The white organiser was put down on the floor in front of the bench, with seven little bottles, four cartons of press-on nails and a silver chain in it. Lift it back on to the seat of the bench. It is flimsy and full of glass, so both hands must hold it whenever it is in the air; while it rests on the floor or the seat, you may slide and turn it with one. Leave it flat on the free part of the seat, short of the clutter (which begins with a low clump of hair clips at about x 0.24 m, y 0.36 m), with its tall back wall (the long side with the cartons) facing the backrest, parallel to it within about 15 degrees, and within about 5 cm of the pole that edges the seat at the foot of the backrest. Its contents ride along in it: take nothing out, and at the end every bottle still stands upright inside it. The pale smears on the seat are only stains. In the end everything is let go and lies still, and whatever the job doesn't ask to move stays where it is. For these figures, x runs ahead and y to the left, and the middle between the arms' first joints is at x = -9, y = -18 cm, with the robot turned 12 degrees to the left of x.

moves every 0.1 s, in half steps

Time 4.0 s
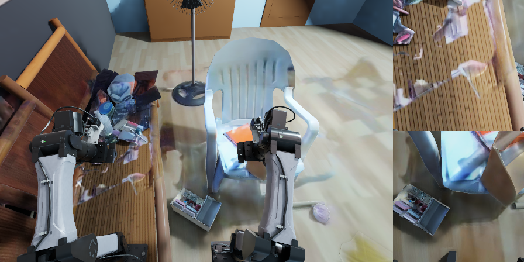C549 R553647347497589545600501504092 L415645343497588547600501504092

R498506499502502501460 L505504505502496501460
R496510501502504499460 L509508513504492501460
R487530493502508501477 L530526520504492501472
R478540482502512501500 L549538525504494501491
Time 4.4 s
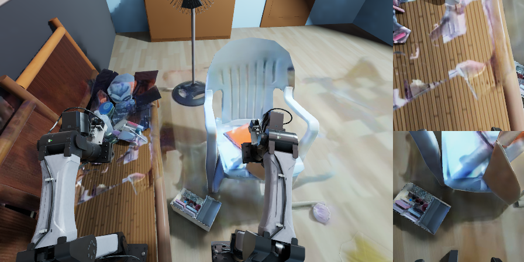C549 R552651347496590543600503503051 L419649345498589545600501504047

R482526481504510499500 L539526519506492502495
R484524481504514499500 L539520519508494502500
R486530484502516501500 L542522520508496502500
R479546478498516501500 L557534519503500503500
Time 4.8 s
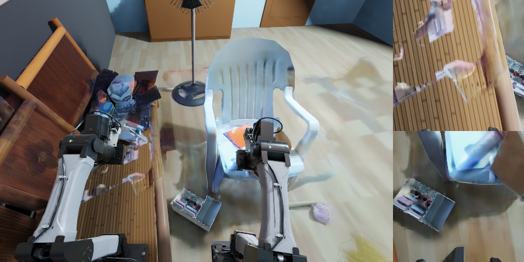C549 R547658343496591541600504500051 L427656347498590543600502501045

R479550478494518500500 L561540520498504501500
R479550478494520500500 L558542524495504503500
R481550478493522502500 L557550526493506502500
R481552478491524504500 L559560526486508505500
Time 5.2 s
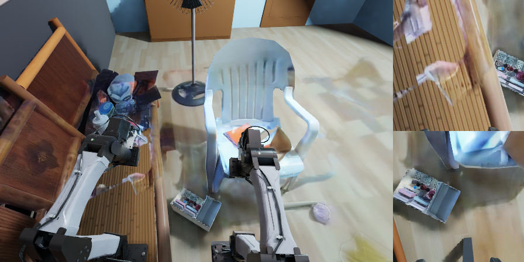C549 R542668339497594534600506494051 L438664350500592539600503493045

R482552481489524503500 L559562526484510504500
R480552482489524503500 L559558526486510505500
R482556483487524503500 L557560526484512504500
R482560483485526502500 L558562524484514506500
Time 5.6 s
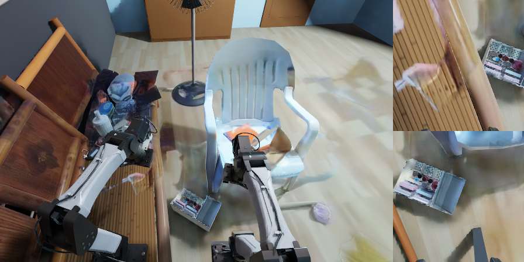C549 R538677336496596526599508485051 L448673353501595530599504484045

R484560483484524504500 L556562523482514506500
R483566485482524504500 L558562524482514506500
R483570487481524503500 L559556526484516504500
R481568487480524505500 L559548528487516503500
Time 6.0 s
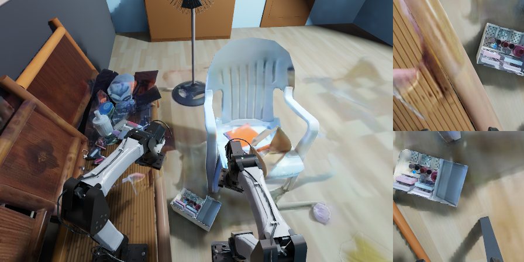C549 R535685333496598518597508476051 L455685355499598518597505476045

R480568489480522505500 L560548530487518501500
R480570489480522507500 L560550530485520502500
R478568488480520507500 L559552528483520502500
R477570486479520509500 L558558524483520502500
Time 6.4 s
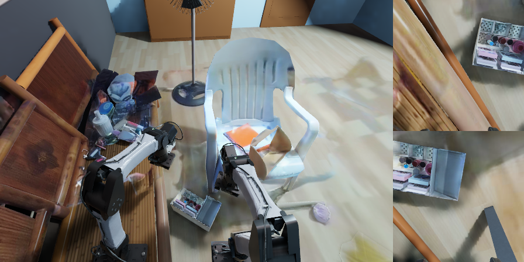C549 R533697332496600507594506465051 L464696360497600509594506467045

R476570488481520509500 L556562521482520499500
R476570488481520509500 L553562518482520499500
R476572488481518509500 L553566520482520499500
R478572488481516509500 L551570518484520500500
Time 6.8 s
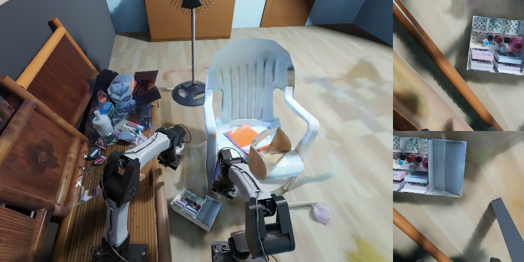C549 R531709332494600499590505457051 L471707365495600502591505459045

R479570486483516508500 L550570515484518500500
R481570487485514509500 L546574514485516500500
R482572489486512507500 L541576515486514498500
R482572489486512507500 L540576515488514499500
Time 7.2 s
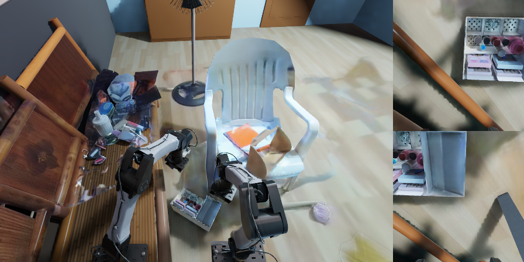C549 R529720331491599493588504452051 L476719368494600496588504453045

R484572490488510505500 L536580514488512497500
R484572490492508506500 L534582513490510497500
R486570490493506504500 L532584511493508496500
R489572489495506505500 L528586510495506497500
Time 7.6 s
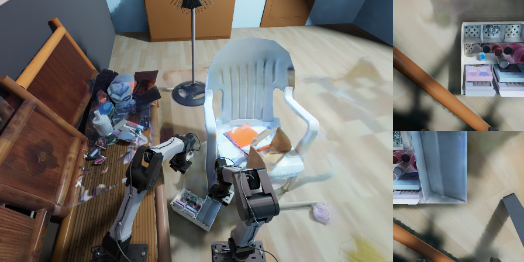C549 R528731331490599490586504449051 L480733371493600493587502450045

R489572489495504503500 L527588507497506497500
R489570487497502503500 L525588507497504497500
R490564485495502503500 L520582503497504497500
R492556483495502503500 L515570498497504497500
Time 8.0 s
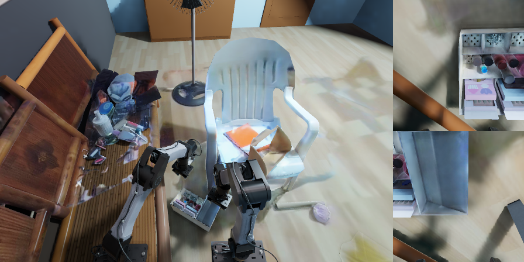C549 R528742331490599490586503449051 L481746372493600493586502449045

R493546481493502502500 L514558495
R493538480493502502500 L510550492495504497500
R494530476491502502500 L507546487492504498500
R495524474491502502500 L505542483492502500500
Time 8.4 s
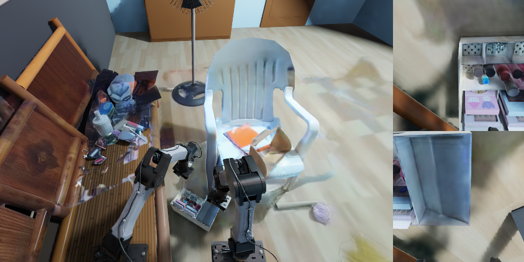C549 R527747332490599491586504449051 L482752374494600495586502449045

R496520468487502501500 L503536480489502501500
R498518462485502500500 L501530480489502501500
R499518458484502500500 L500530477489502501500
R499518456484502500500 L500530477489502501500
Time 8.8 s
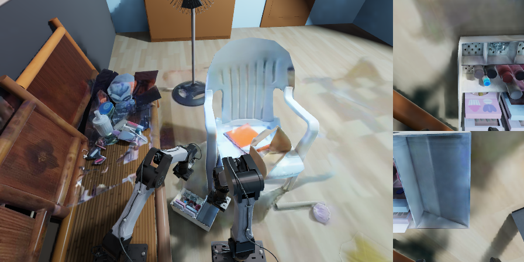C549 R527750331490599490586503448051 L482755373494600494586502449045

R500518454482502499500 L500530477489502501500
R499514456484502500500 L498528477489502501500
R498508460485502500500 L498524477489502501500
R499504467487502501500 L500520477489502501500
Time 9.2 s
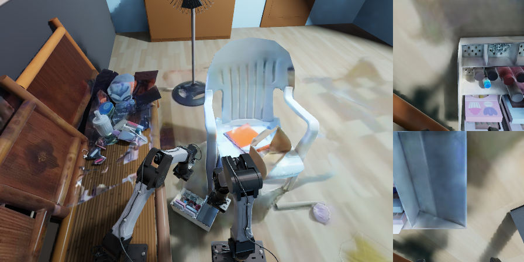C549 R528751330490599488586502448051 L482756373494600494586502449045

R499504467487502501500 L500518477489502501500
R499504467487502501500 L498518477489502501500
R499504467487502501500 L499514479489502501500
R498502468487502501500 L500506484491502502500
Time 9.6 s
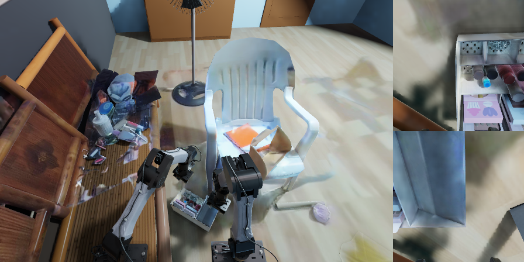C549 R527752329490599486585502448051 L481759371494599491586501449045

R498500475489500501500 L501500488494502500500
R499500481492500500500 L502494494
R502498484492500500500 L501494496
R502498486494500498500 L499496498
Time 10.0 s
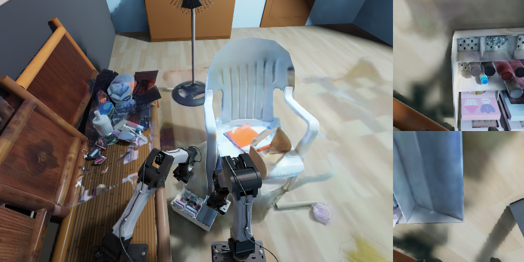C549 R527752327489598484585501448051 L481759370494599489585500448045

R503498490 L498496499
R501500496
hold
hold
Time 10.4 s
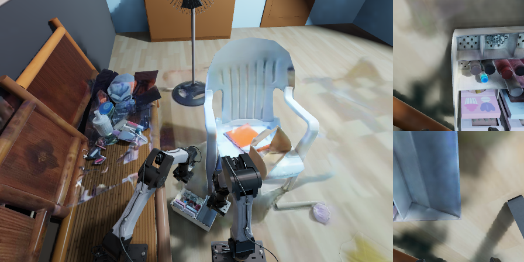C549 R527752326489598482585500448051 L481759370493599488585500448045

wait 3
R504510509502498501500 L497506505502500499500
R506518518506498502500 L494514507504500499500
R508546523506494502500 L485540502507496498500
R509568537512492501500 L474566497507492498500
R509584546514492502500 L468590487504492499500
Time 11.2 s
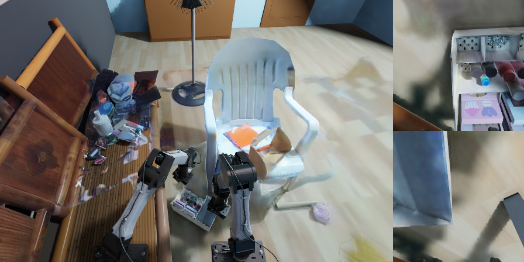C549 R528759322490597476586496449051 L481762369494599489585500448045

R506586553518492503500 L469600485502490501500
R504562557522492504500 L473584493502490499500
R502552554522494504500 L475572493502492501500
R502548548518496503500 L478562496504492499500
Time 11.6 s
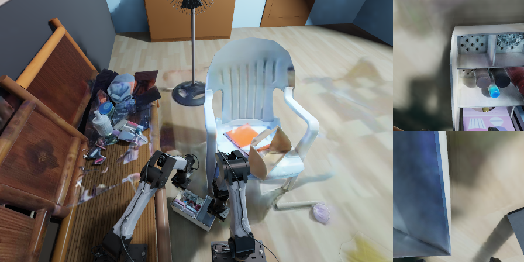C549 R528769323490597477587497451051 L478773366494599488586499448045

R503538544516498502500 L482548499504492499500
R502538538514498502500 L481552495502494501500
R502536538514498502500 L479552492502494501500
R503532536514498502500 L479548494502494501500
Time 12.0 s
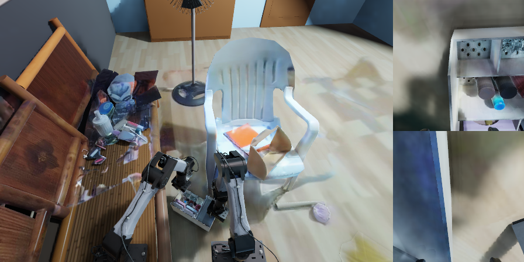C549 R528775323490597477587497451051 L478779365494599489586499448045

R503530534514498502500 L480544497502492501500
R503526534514498502500 L482540497502492501500
R503528534512498501500 L482538497502494501500
R503526534512498501500 L482538499502492501500
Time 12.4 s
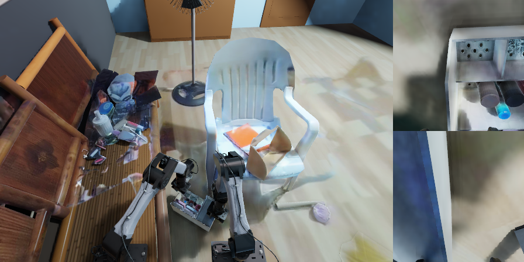C549 R528778324490597477587498450051 L477782364494599488585499448045

R503520534512498501500 L483530502502492501500
R507524529511498499500 L484530504502492501500
R507528527511498499500 L484530504502494501500
R510530525511498499500 L486528507504492501500
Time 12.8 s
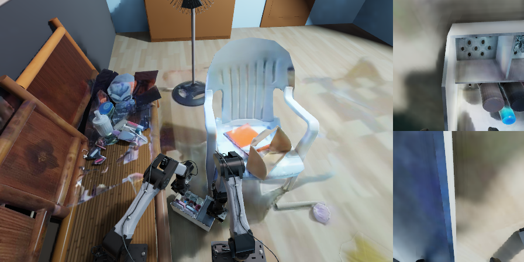C549 R527778324488597477587499450051 L476785362493599487586499448045

R510528523511498497500 L489522510504492499500
R512526524510496494500 L490516514506494500500
R515526523510496494500 L490514514506494500500
R515526523510496494500 L490512514504492499500
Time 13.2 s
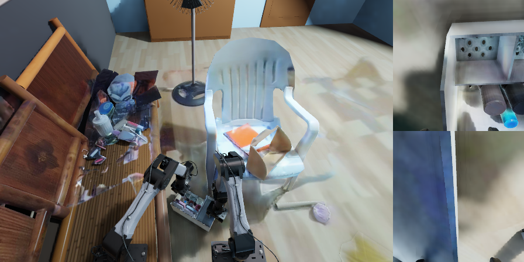C549 R527779324486596477587501450051 L476786362493599487586499448045

R515526523510496492500 L490512514504492499500
R515524523510496492500 L489512510504494499500
R515524523510496492500 L494508507
R517524523510498492500 L497504503
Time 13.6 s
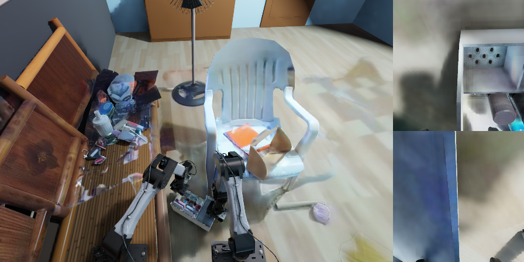C549 R527779324486596477587501450051 L475787364494599489587499450045

R517524523510498492500
R517524523510496492500 L497502495
R517524521510496492500 L496502493
R517524521510496492500 L496502493
R517524521510496492500 L496502493
R517524521510496492500 L496502493
R517524521510496492500 L496502493
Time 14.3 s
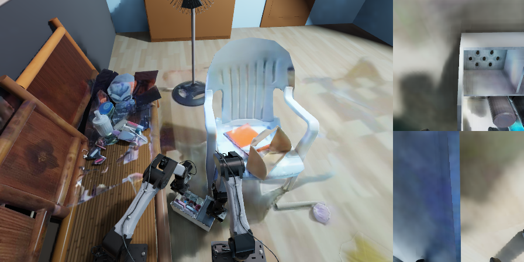C549 R527779324486596477587501450051 L475788364495599489587500451045

R517524521510496492500 L498502493
R517524521511496490500
R517524521511498490500
R517524521511498490500
R522516527515498490500
R525510531518498488500
R526506536518498486500
R527504545523496485500
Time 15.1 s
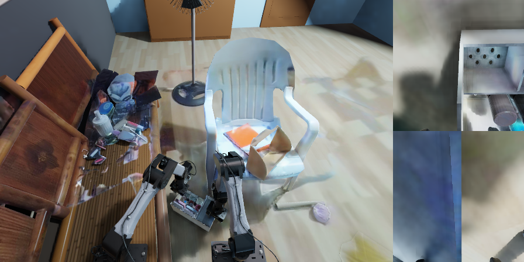C549 R526779325485596478587501450051 L475788364494599489587500451045

R527504545523496485500
R527510545521496485500
R527516545520496487500
R527516545520496487500
R527518540519498484500
R527520538518498486500
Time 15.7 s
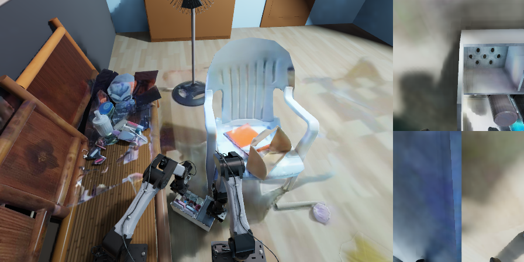C549 R526779325485596478587502450051 L475788364494599489587500451045

R527520538518498486460 L500500500499500502460
R527520538518496486460 L500500500499500502460
R535520530515496481470 L500498500500500500479
R536520528514498479474 L493498504
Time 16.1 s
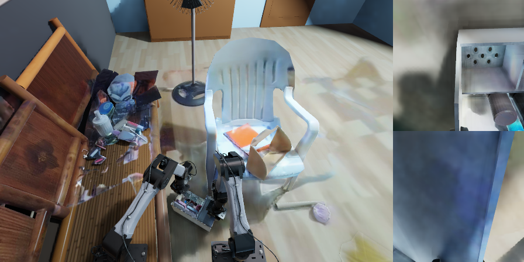C549 R525779326483596480587505451027 L476788363496599488587498451003

R536520528514498479475 L493498504
R538520529514500479475 L495498505
R538520529514500479490 L495498505
R536520528514500479490 L495498505
R536520528514500479490 L495498505
R538520529514500479490 L495498505
R538520529514500479490 L495498503
R536520528514500479490 L495498503
R536520528514500479490 L495498503
R536520528514500479490 L495498503
R538520529514500479490 L495498503
R538520529514500479490 L495498503
R536520528514500479490 L495498503
R538520529514500479490 L495498503
R538520529514500479490 L495498503
R500500500500500500490 L500500500500500500498
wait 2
R505502505
R505502505502500499515
R504502507502502499515
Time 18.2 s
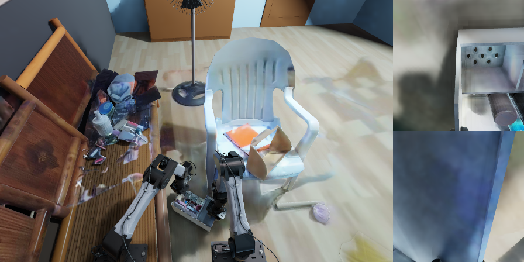C549 R525779326483596480587505451033 L476788363496599488587498451003

R504502507502500499513
R504502507
R504502507
R503502505
R501490502
R502478499501500498500
R501456504504492499500
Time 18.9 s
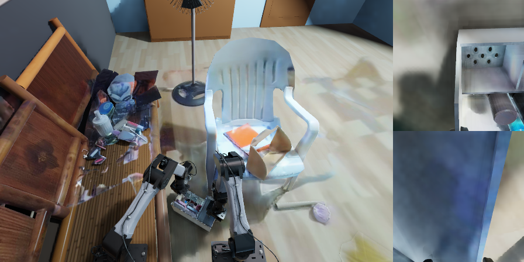C549 R525778325483596479587505451040 L476788363496599488587498451003

R502432509508486500500
R501432521520474501500
R502446525527462501500
R503468519529454499500 L500502500500504500498
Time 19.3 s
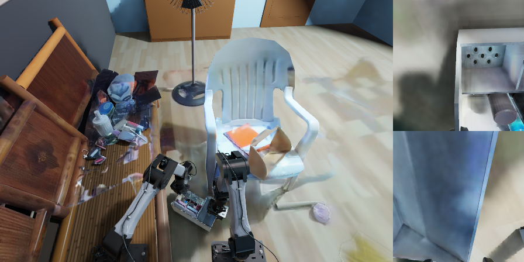C549 R526770325483597483591509459040 L476788363496599488587498451003

R500478523531452500500
R497484541537450502500 L500500500500508500498
R495486557543450503500 L500502500500512500498
R495488567545448502500 L500500500500514500498
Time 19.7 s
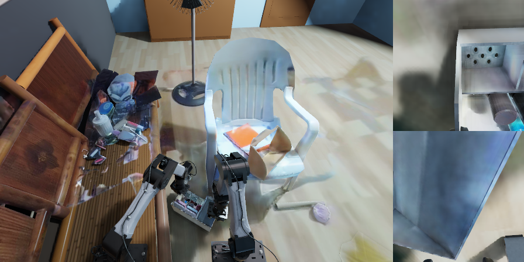C549 R526769324485598488597512480040 L476788363496599488587498451003

R495488567545448502500 L500500500500518500498
R494486569545448502500 L500502500500522500498
R494484571545448504500 L500502500500526500498
R493484573545448504500 L500500500500530500498
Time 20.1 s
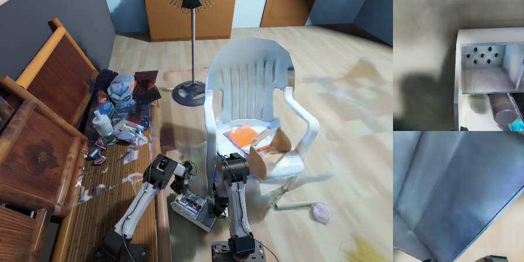C549 R526769326485599496599515501040 L476788363495599488586498449003

R493482575547448504500 L500500500500532500498
R491482574547450502500 L500502500500532500498
R491482572547450504500 L502502499500532500498
R493482573547450504500 L502502499500530500498
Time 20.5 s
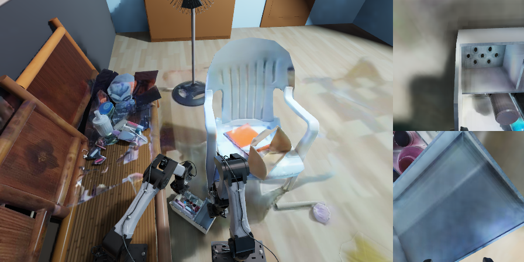C549 R525769330483598505596515525040 L475788364494599489582498442003

R494484571545452504500 L503502497500530500498
R493484558536462503500 L505500497500526500498
R491486551536462505500 L505502497500524500498
R490488547536458505500 L505500497500524500498
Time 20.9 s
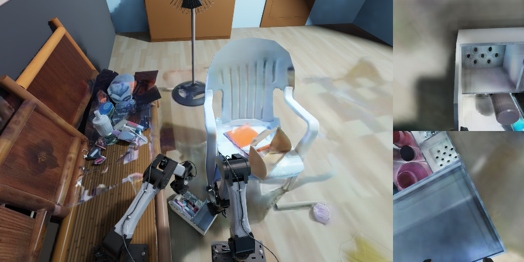C549 R525768336481597516588509546040 L475788364494599489579498438003

R491488543537454508500 L505500497500524500498
R489490543537452508500 L505500495500524500498
R486488538535454507500 L505500495500518500498
R484488535535456507500 L505502497500512500498
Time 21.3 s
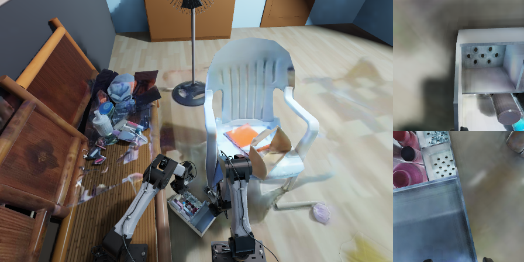C549 R526768338477595522578505563040 L474788364493599490575498434003

R486488529529466508500 L505500497500510500498
R489488526525476509500 L505500497500510500498
R489488526521484508500 L505502495500508500498
R489488526519488507500 L505502495
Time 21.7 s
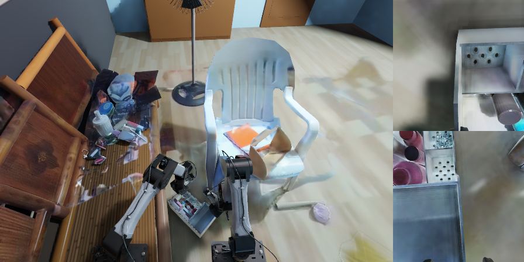C549 R526769338474593524571502570040 L474788364493599490573498431003

R489488524514490508500 L505500495
R490488522513492507500 L505500495
R490488522513494507500 L505500495
R490490520511496505500 L505500495
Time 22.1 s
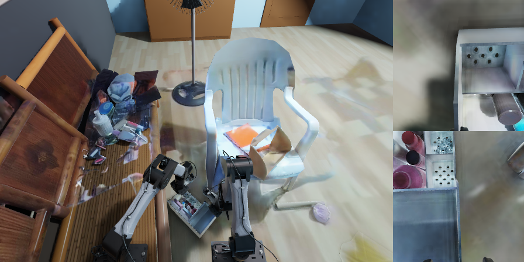C549 R525768340472592526569501572040 L474788364492599490572499431003

R492492516509498505500 L505500497
R495494509506498502500 L505500497
R497496503 L505500497
R500500500 L505500497
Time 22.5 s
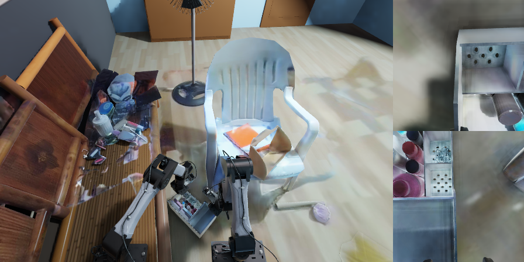C549 R524767341470591529569499573040 L474788364492599490572499431003

L505500497
L505500497
L503500497
R497508503 L503500497
R494516509 L503500497
R488534515 L503500497
R484546521 L503500497
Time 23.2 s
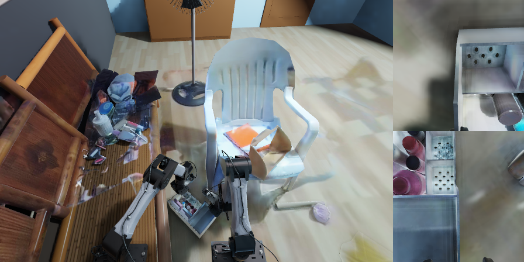C549 R524770341470591527568500574040 L474788364492599490572499431003

R483536524504500501500 L503500497
R487530526 L503500497
R489526524 L503500497
R490524522 L503500497
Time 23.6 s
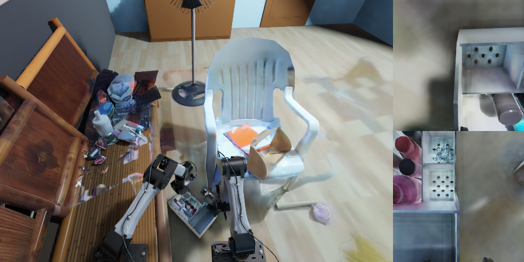C549 R522776343469591528567500575040 L474788364492599490572499431003

R489522520 L503500497
R490520516 L503500497
R492522516 L503500497
R494522515 L503500497
